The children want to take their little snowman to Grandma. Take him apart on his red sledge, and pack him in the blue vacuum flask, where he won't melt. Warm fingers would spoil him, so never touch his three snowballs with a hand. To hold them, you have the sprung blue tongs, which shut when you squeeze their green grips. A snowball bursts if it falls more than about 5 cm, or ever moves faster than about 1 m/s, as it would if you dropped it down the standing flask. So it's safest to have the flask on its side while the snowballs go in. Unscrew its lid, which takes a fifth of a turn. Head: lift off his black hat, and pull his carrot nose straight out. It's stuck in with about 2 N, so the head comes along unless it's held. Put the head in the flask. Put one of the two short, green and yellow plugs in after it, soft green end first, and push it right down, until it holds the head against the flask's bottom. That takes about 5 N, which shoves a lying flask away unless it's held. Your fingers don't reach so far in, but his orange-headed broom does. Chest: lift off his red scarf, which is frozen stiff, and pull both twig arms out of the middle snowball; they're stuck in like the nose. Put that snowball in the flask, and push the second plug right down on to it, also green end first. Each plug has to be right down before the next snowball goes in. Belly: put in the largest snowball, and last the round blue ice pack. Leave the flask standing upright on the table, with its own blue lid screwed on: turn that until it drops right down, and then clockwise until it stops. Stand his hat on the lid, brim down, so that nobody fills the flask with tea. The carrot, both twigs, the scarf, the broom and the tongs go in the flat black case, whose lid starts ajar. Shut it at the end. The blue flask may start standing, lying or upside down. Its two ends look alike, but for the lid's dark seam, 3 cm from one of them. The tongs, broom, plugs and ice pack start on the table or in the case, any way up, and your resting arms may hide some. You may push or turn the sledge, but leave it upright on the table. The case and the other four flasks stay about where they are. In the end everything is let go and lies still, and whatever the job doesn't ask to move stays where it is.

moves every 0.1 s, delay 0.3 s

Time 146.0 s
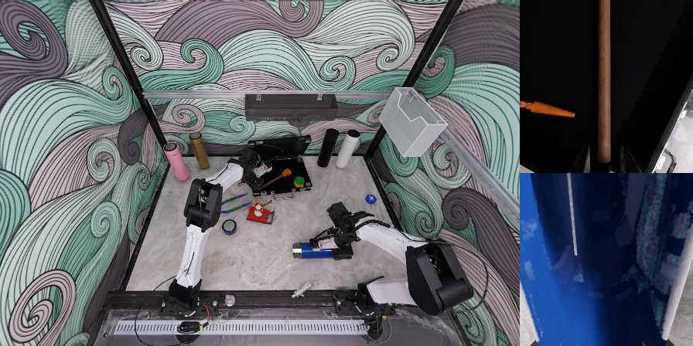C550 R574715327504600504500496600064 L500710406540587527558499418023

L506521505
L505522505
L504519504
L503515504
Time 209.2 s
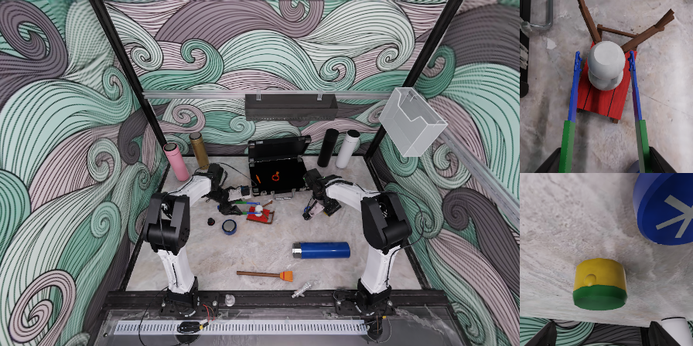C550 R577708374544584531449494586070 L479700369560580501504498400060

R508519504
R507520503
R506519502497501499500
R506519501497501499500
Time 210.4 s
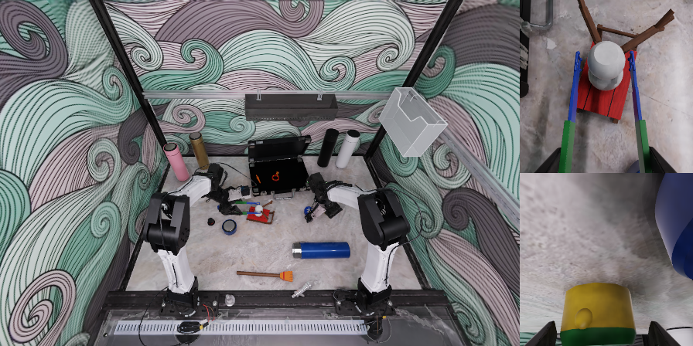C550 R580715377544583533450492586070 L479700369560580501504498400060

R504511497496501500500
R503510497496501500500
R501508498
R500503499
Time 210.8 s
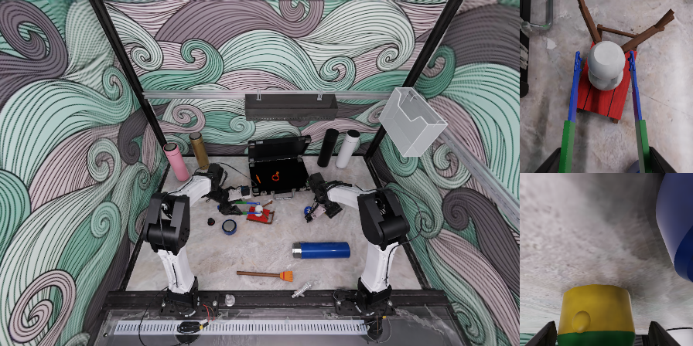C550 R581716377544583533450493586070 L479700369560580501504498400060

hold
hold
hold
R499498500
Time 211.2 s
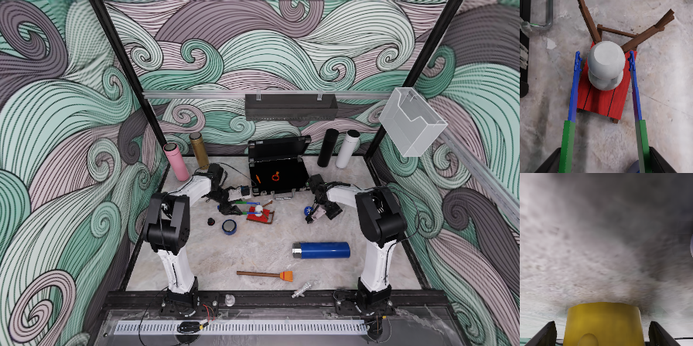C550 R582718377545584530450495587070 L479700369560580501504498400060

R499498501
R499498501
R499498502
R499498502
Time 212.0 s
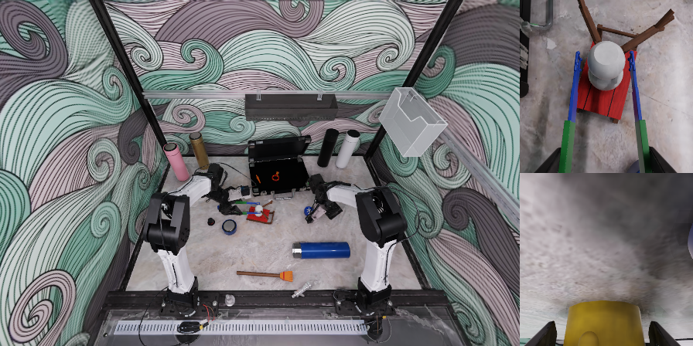C550 R581718377544584530450495587070 L479700369560580501504498400060

R501500500501500500471
R500500500501500500471
R500500500501500500485
R500500500501500500491
R501500500501500500491
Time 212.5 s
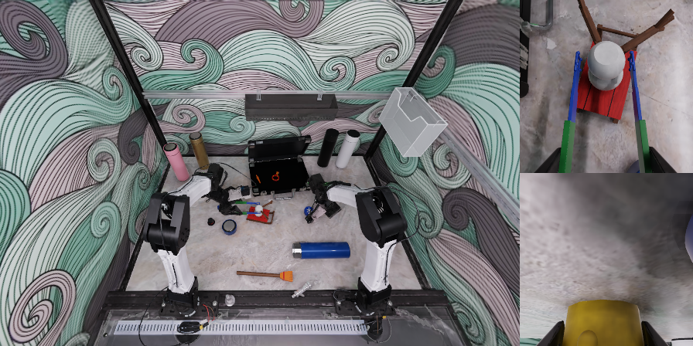C550 R581718377544584530450495587051 L479700369560580501504498400060

R501500500500500500491
R497481499500500502490
R493463498500499505490
R489459496499502510490
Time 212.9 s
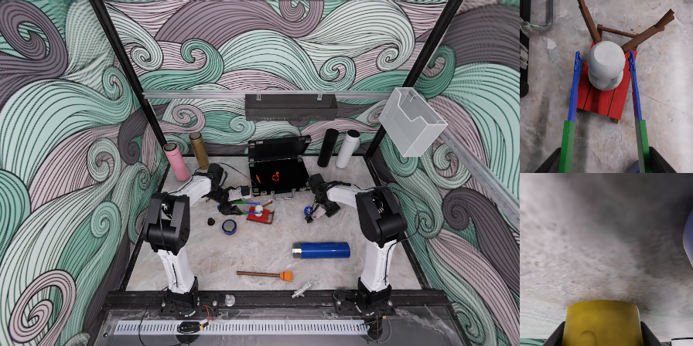C550 R581718377544584530450495587051 L479700369560580501504498400060

R485460496499505515490
R483476491495505517490
R484492485491504518490
R483498482489503519490
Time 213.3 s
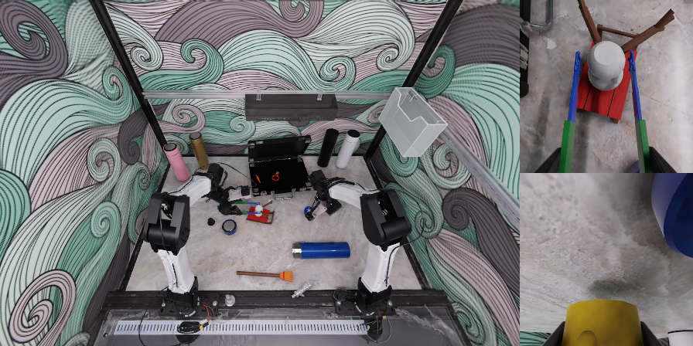C550 R579709377538587531451491587051 L479700369560580501504498400060

R481497484490503521490
R477492487491503524490
R474488488491504526490
R471485488491504527490
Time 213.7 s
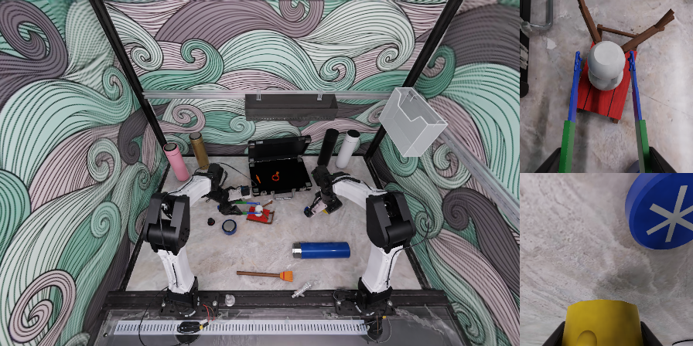C550 R575709373525595521455492589051 L479700369560580501504498400060

R469483487491505528490
R468484485491505528490
R468484485491505529490
R468485485491505529490
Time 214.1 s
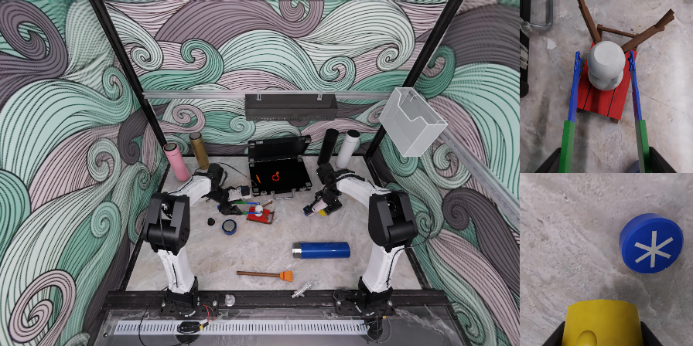C550 R569708370504599511461491592051 L479700369560580501504498400060

R468486485491505529490
R468488484490505529490
R468492482489505529490
R468494482489505530490
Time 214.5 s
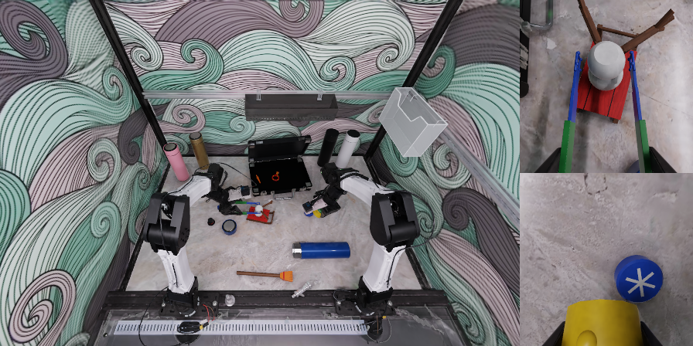C550 R563706367480598504467490594051 L479700369560580501504498400060

R468496484489506530490
R468497486490506530490
R468497488490506531490
R468499489489505531490
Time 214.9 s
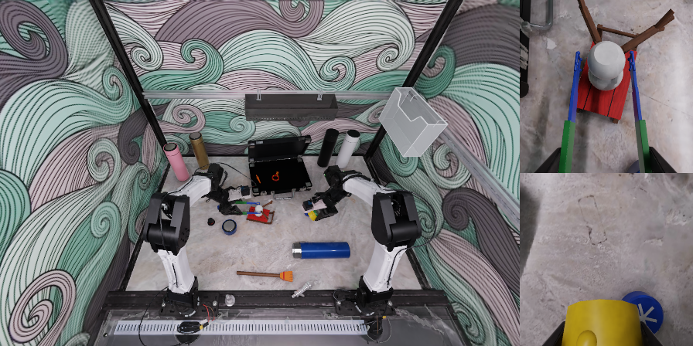C550 R556706362457590496474492596051 L479700369560580501504498400060

R468499490489505531490
R468499490489505529490
R470497490490505528490
R477494495493504521490
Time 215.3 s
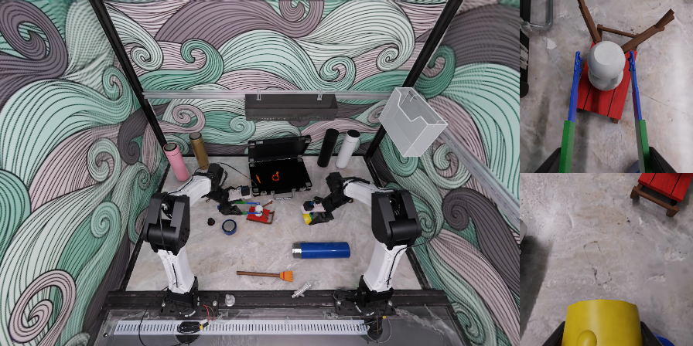C550 R549707358436576491480495598051 L479700369560580501504498400060

R483498498494503517490
R486502499495502514490
R488506497494502512490
R490504496494502509490
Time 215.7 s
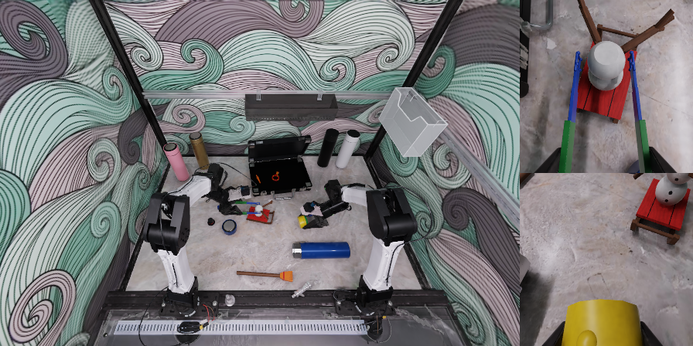C550 R544708356423563490484497599051 L479700369560580501504498400060

R492502498496501508490
R493502499497501506490
R494505498496501506490
R494507497496501505490
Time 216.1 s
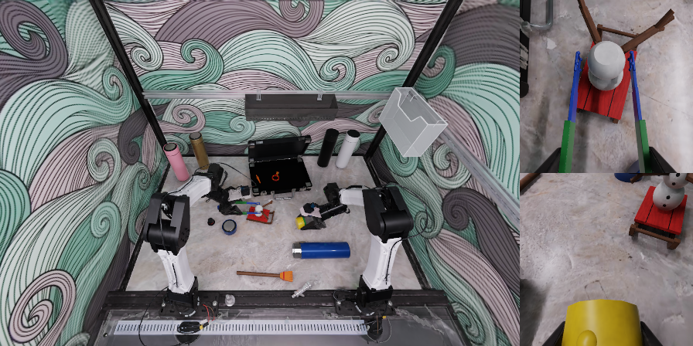C550 R542710356419558489486498599051 L479700369560580501504498400060

R494507497495500505490
R494504497496500505490
R494501497496500505490
R494497498497500505490
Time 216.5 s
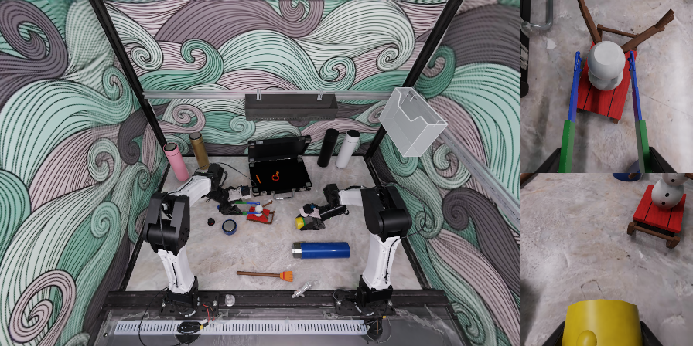C550 R542713356419557490486498599051 L479700369560580501504498400060

R495497497497500505490
R495497497496500505490
R495497497497500504490
R496498497497500502490
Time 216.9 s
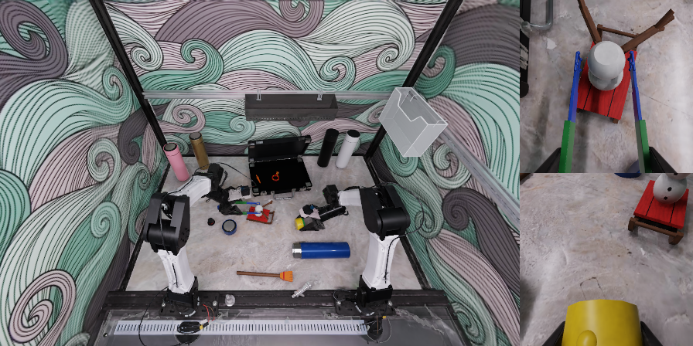C550 R542713356418557489486498599051 L479700369560580501504498400060

R498498498
R499499498
hold
hold
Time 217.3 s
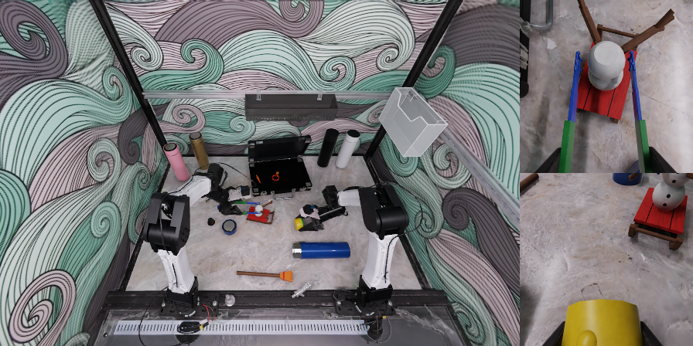C550 R541713356416554488486499599051 L479700369560580501504498400060

hold
hold
hold
hold
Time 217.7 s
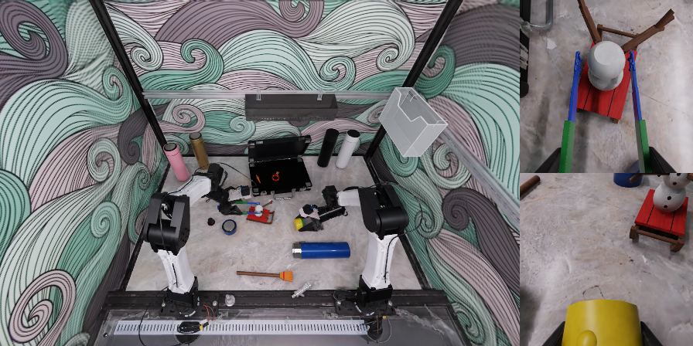C550 R541713355416553488486501599051 L479700369560580501504498400060

hold
R500500501501500500523 L500500499500500500489
R500500501501500500523 L500500499500500500489
R500500501501500500516 L500500499500500500492
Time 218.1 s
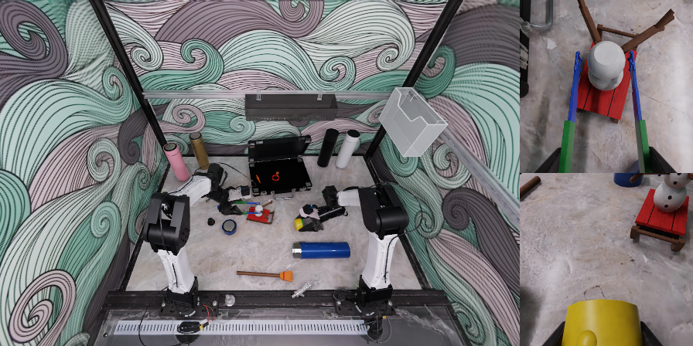C550 R541713355416553488486501599051 L479700369560580501504498400060

L500500499500500500493
L500500500500500500493
hold
hold
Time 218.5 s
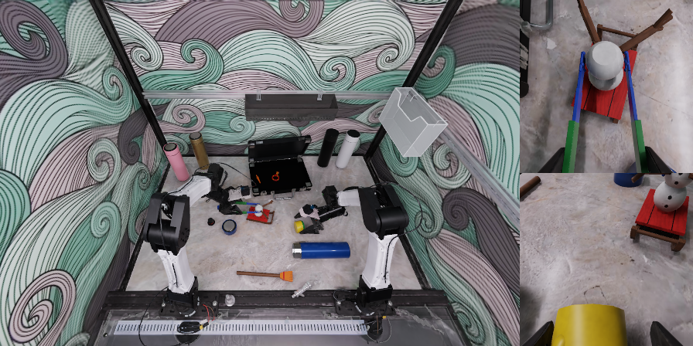C550 R541713355416553488486501599073 L479700369560580501504498400056

hold
hold
hold
hold
hold
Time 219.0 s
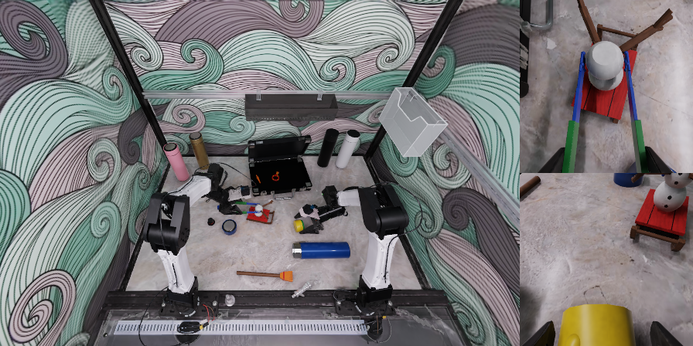C550 R541713355416553488486501599073 L479700369560580501504498400056

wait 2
R510489502501500498500
R520478504502500497500
R524473506503500496500
R522465507501504496500
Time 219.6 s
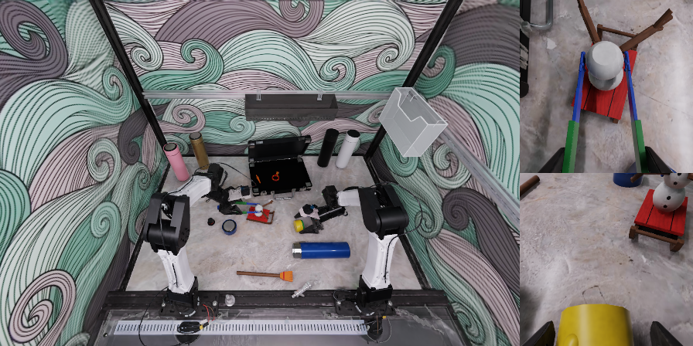C550 R541713355416553488486501599073 L479700369560580501504498400056

R516463502497507495500
R498471498497512495500
R481480497499515496500
R471485497498520496500
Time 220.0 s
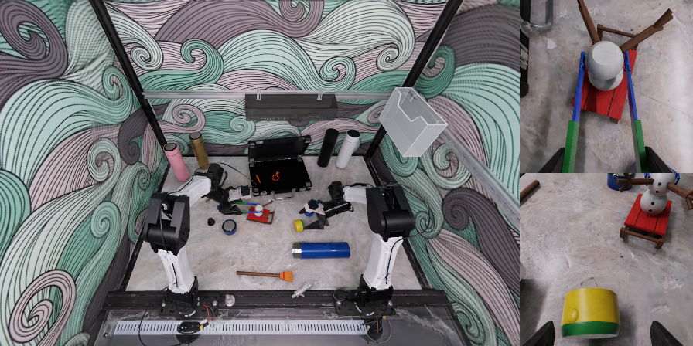C550 R546705358417555491490500599073 L479700369560580501504498400056

R467486504497524497500
R470482515498529496500
R473480522499532496500
R474478524500533495500
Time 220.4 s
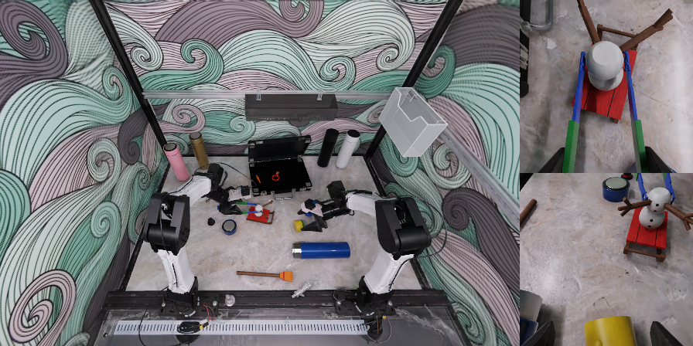C550 R539699352419558499502505600073 L479700369560580501504498400056

R475478524501534495500
R476479523501535495500
R477479522501536495500
R479479522501536495500
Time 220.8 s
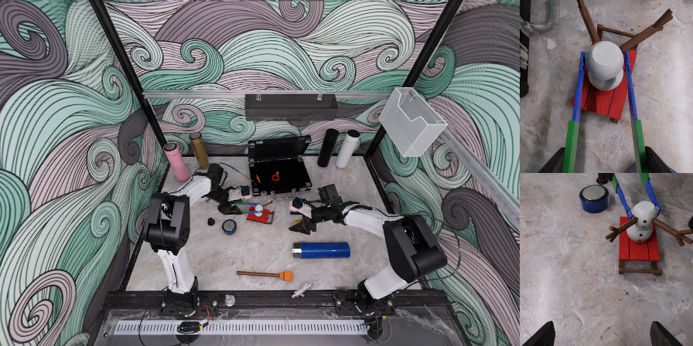C550 R529695352425564515526508596073 L479700369560580501504498400056

R480477522502537495500
R479471525504537496500
R479466526505537496500
R482469524504536496500
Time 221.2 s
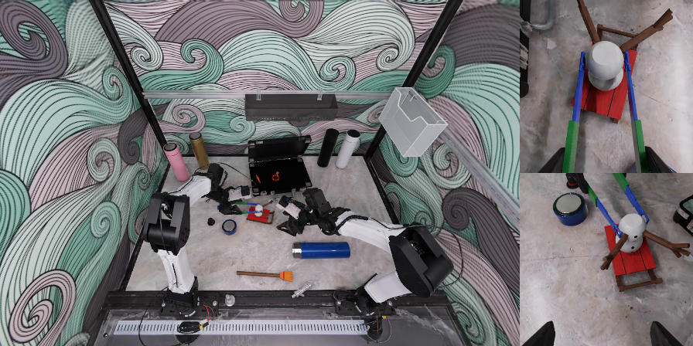C550 R519694351437572530550508586073 L479700369560580501504498400056

R485477522502535496500
R496488519502527496500
R503493517502521497500 L499493499499500500490
R506493516503516498500 L499488498
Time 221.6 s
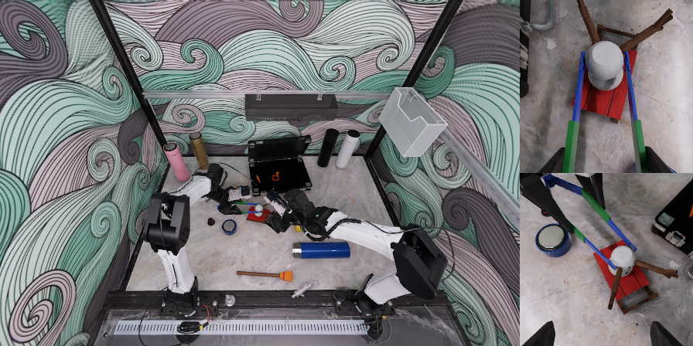C550 R509685353450574546571504570073 L479700369560580501504498400056

R501489515504513499500 L499483498498500501490
R497487513505510500500 L500481499
R496487512505508500500 L500482498
R497488512505508501500 L499484497
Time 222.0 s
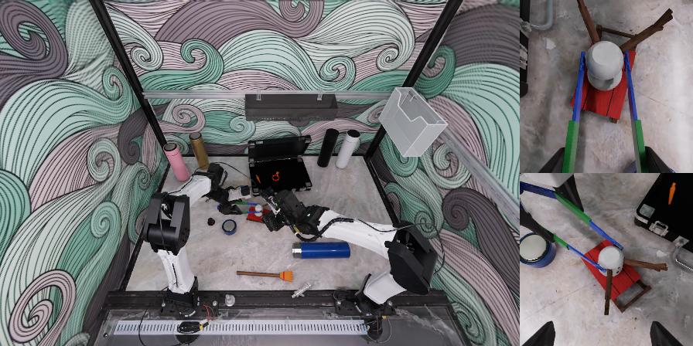C550 R510686354461577551581502559073 L479699368560580500504497400056

R498488513505506501500 L500484498
R498488512505505501500 L500481501503501499490
R498488512506504501500 L501480503504501499490
R498488513506504502500 L500483502504500499490
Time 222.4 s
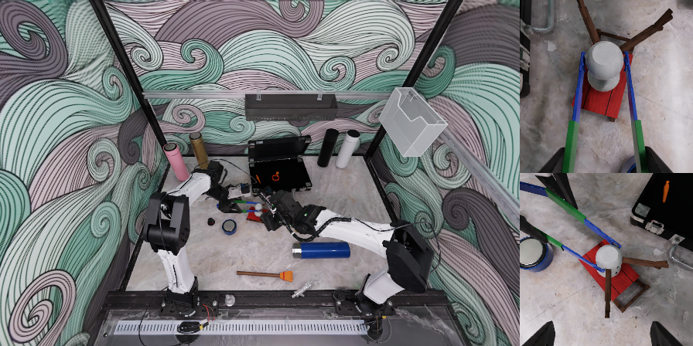C550 R509686354464578552583501556073 L479697368560580498504495400056

R497488512506504502500 L500485501504500499490
R497489511505503502500 L500486501504500499490
R497490509504502502500 L500487501503500499490
R497494506503501502500 L500488500
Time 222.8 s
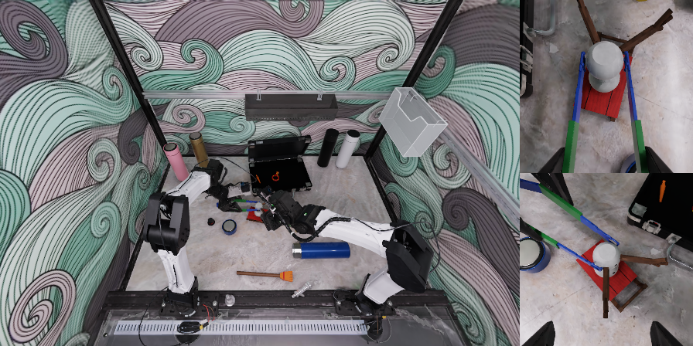C550 R510685355466577554584500554073 L479695369560580499504496400056

R499497503 L500488500
L500488501
L500491502
L500495501
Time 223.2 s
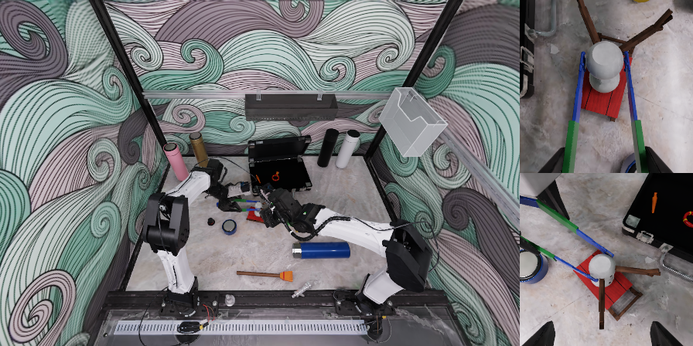C550 R509682358465574557585499553073 L479694368560580500504497400056

R501502499 L501500500
R501502499
R501502499
R501502499
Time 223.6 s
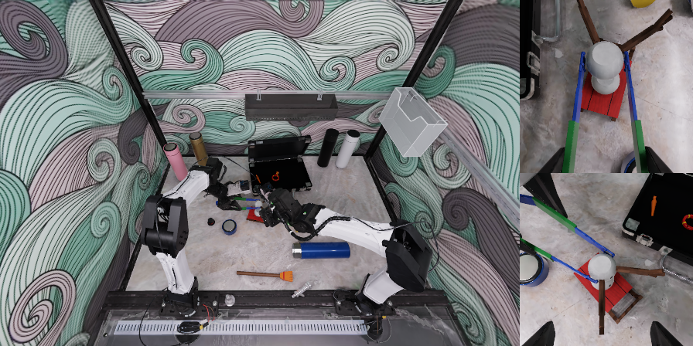C550 R508682358465574557585499553073 L479692368560580501504498400056

R501502499
R501502499
R501502499
R501502499
R501502499
R501502499
R500502499
R500502499
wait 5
R498507505500500501460
R495512510500500502460
R495512510500500502473
R494511510501500502493
R493507510502499503500
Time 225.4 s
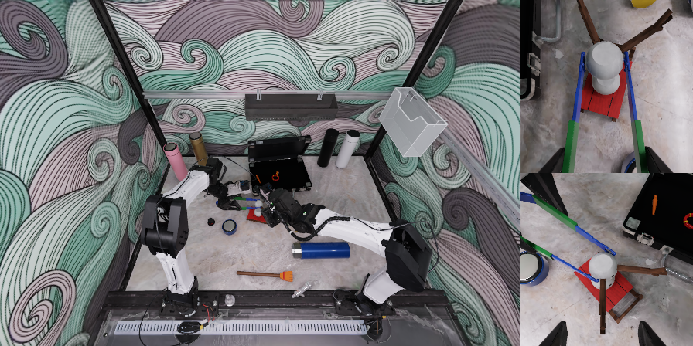C550 R508684358465574557585500553034 L479692369560580501504498400056

R492505509502499503500
R494506509
R496503507
R496503506
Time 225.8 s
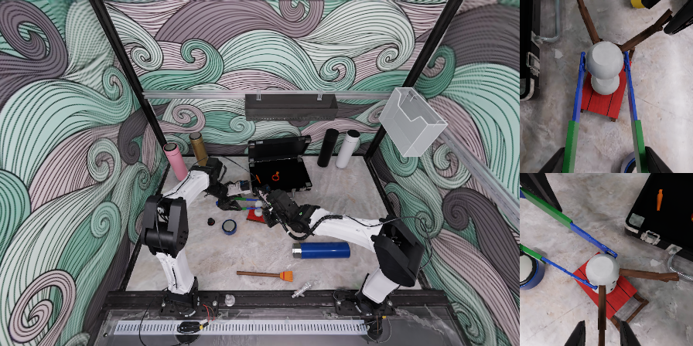C550 R506689360464574556585501553027 L479692368560580501504498400056

R496504506
R496506506
R497506506
R498503505
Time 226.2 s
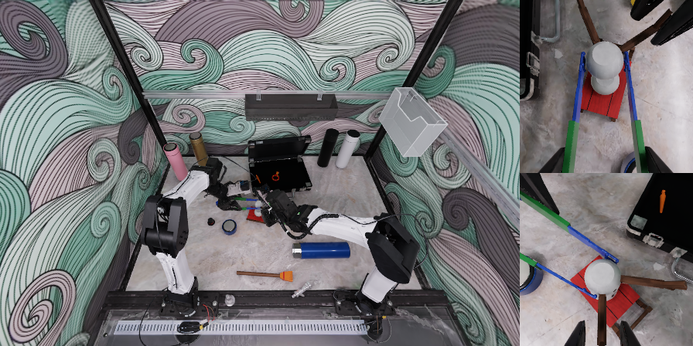C550 R505690362463574556585502553027 L479692368560580501504498400056

R499500504
R499499503
R499499502
R499499502
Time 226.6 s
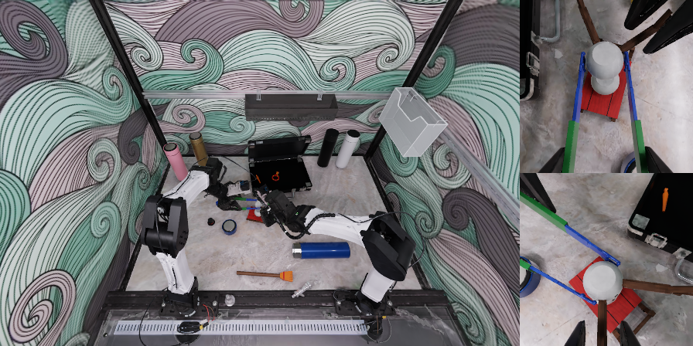C550 R505692362463574556585502553027 L479692368560580501504498400056

R500499502
hold
hold
hold
hold
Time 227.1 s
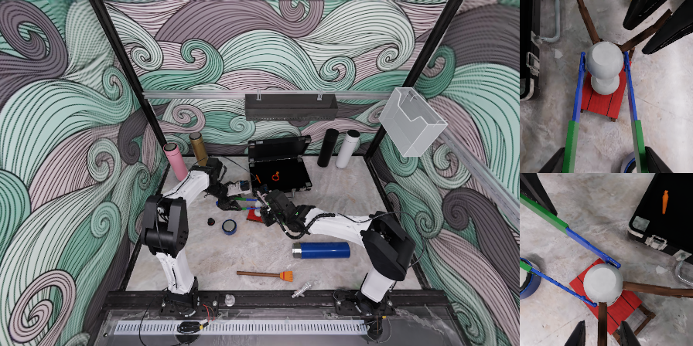C550 R505692363462573557585502553027 L479692368560580501504498400056

hold
R500501500500500500472
R500501500500500500472
R500501500500500500490
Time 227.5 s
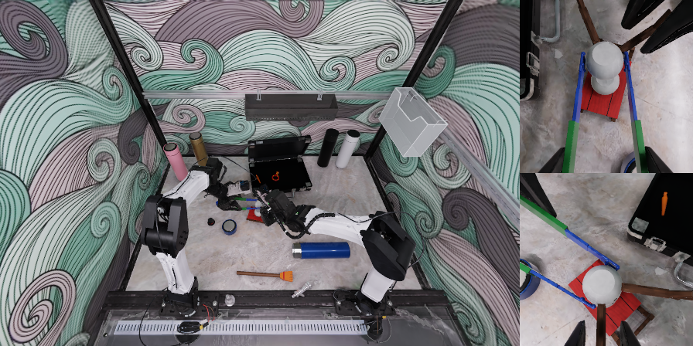C550 R505692363462573557584502554027 L479692368560580501504498400056

R500501500500500500494
R500501500500500500494
R500500500500500500494
R500501497499500500494
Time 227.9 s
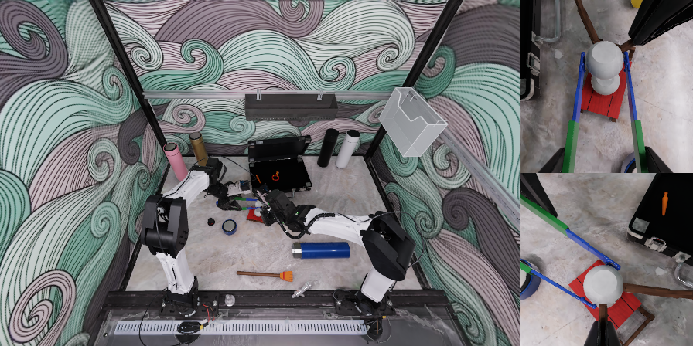C550 R505692363462573557584502554006 L479692369560580501504498400056

R500501494498500500494
R500501491
R501501489496500499494
R502501487496500499494
R502500485495501499494
R502500483495500499494
R503501482494500498494
R505503481493500497494 L500499503
R506503481493500497494 L500499503
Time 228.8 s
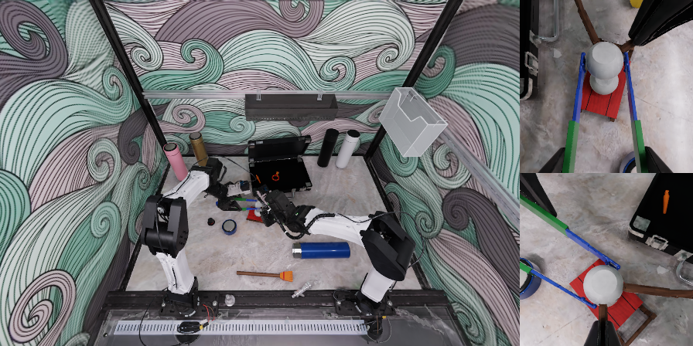C550 R504692362462574556585503553006 L479692368560580500504497400056

R507503480494500497494 L500498504
R508504479494500497494 L501498504
R508504479494499497494 L500498504
R509504478494499497494 L500498504
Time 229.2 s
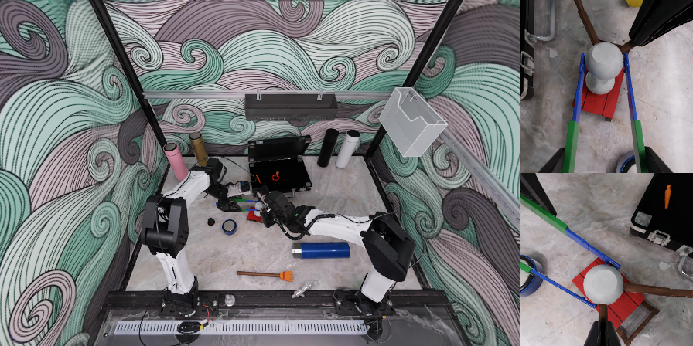C550 R505692361463574555585504552006 L480692367560580499503496400056

R509504478495499497494 L500498504
R508504479495499497494 L500499504
R510504481496500496494 L500499504
R510498486499501498494
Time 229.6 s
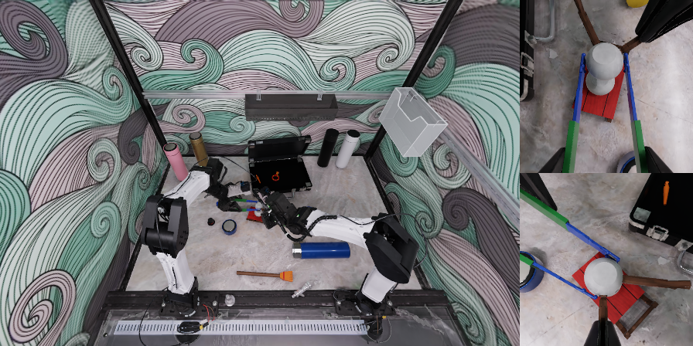C550 R506692359463575555585504552006 L480692367560580499503497400056

R510491491501503499494 L499499498
R508487494502503500494 L499500497
R503482495504503503494 L499500497
R502482494504502505494 L499500497
